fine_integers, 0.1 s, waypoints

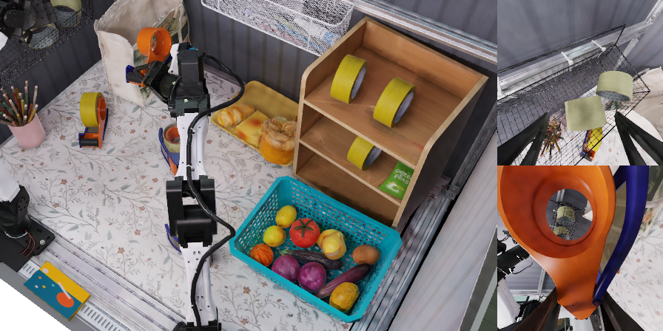R 403 151 308, 8 97 -25, 34 -26 -90, 46. L 356 472 386, 50 67 -56, 82 -58 4, 89. Camera -249 -593 1248, 49 33 -81, 55 -83 -1
40310,15083,30755,-18120,-2576,-3198,4566,35563,47225,38606,-21784,-11553,-11864,8904

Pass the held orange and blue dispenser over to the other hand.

40360,15075,30790,-18107,-2642,-3217,209,33876,42518,38606,-22127,-10071,-13019,8980
